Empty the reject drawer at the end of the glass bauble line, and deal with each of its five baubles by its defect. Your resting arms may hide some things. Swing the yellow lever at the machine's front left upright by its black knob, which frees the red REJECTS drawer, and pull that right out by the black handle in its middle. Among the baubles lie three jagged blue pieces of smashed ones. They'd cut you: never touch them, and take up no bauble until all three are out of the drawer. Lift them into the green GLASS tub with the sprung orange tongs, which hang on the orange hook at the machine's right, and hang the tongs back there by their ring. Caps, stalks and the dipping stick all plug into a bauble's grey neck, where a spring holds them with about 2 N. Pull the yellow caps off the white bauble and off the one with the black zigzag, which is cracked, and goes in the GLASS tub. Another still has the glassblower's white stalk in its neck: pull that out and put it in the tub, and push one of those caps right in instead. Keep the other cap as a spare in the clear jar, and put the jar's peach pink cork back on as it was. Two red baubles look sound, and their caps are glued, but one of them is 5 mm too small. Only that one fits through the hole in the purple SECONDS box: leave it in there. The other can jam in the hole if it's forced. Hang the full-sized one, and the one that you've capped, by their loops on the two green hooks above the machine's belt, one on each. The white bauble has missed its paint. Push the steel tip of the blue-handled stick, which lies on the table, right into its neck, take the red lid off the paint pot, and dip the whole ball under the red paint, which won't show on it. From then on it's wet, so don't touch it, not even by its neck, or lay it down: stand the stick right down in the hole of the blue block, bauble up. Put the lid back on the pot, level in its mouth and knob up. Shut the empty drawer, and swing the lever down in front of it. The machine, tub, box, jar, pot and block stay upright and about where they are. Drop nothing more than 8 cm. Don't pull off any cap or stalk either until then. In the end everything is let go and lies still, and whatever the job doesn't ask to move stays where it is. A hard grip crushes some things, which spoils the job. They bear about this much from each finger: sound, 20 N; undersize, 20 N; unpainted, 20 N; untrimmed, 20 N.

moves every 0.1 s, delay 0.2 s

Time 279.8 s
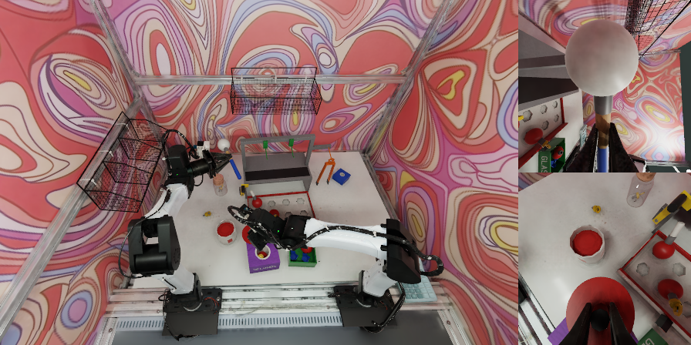C550 R492688332451577542565500576019 L472648390588508547510401498013

R500504500 L500519471470500495490
R500505500 L500518470470500494490
R500504500 L501517470471501494490
R500504500 L501516469471501494490
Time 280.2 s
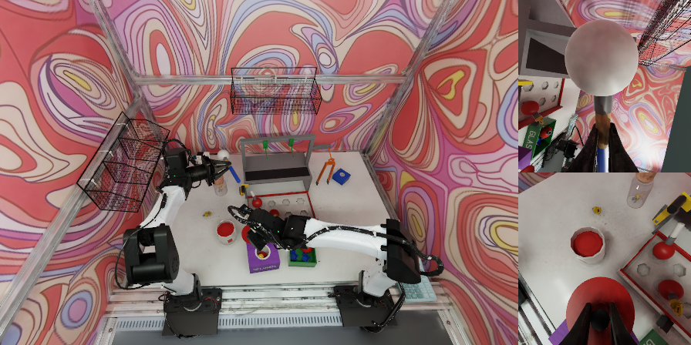C550 R491688332451577542565500576019 L471652383588517545506404526013

R500503500 L502515468471501493490
L502512468471501492490
L503509468472501492490
L503508468472501492490
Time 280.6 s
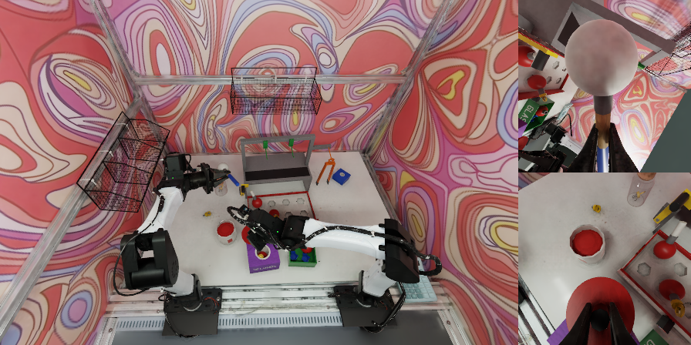C550 R491689332452577542565500576019 L470659376588527540500417555013

L503507468472501491490
L503505468472501491490
L503503468473500490490
L503502468473500490490
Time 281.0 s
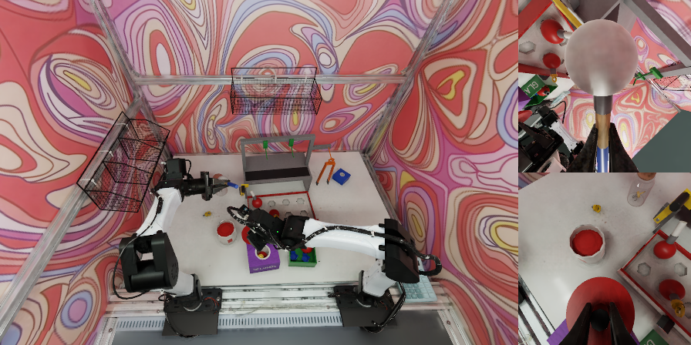C550 R491689332452577542565500576019 L469664369588533534494436576013

L503502467472500490490
L504503467471500489490
L504503467471499489490
L504503468471499488490
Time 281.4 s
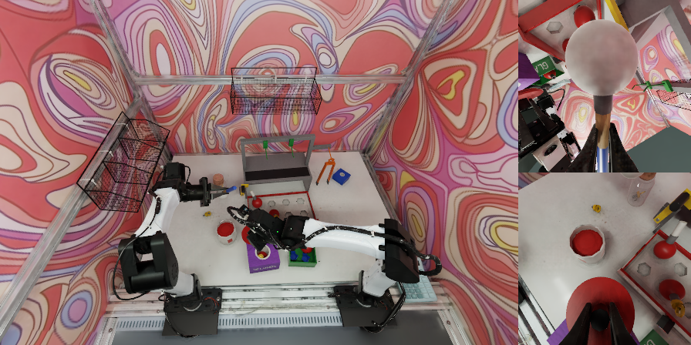C550 R491689332452577542565500576019 L469667361589536528490457590013

L504505468470498488490
L504506468469498488490
L505508468469498488490
L505509470470498488490
